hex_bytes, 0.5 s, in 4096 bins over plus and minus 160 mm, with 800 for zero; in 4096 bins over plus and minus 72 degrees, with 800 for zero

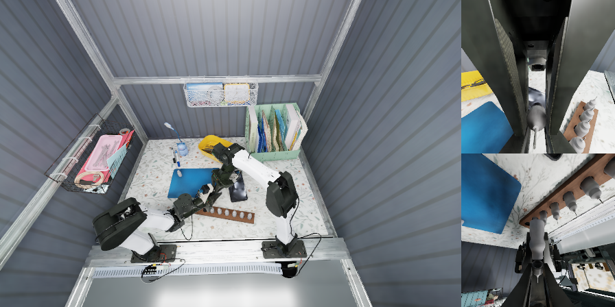R -81 715 360, -44 84 -33, 58 -1 -82, 15. L -71 758 367, 80 14 58, 59 1 -81, 20. Camera 892, -1 77 63, 100 1 0

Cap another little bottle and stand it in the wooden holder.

8F67E57F78188BA7FEE777F37FC7FE7FF7F97FCD74
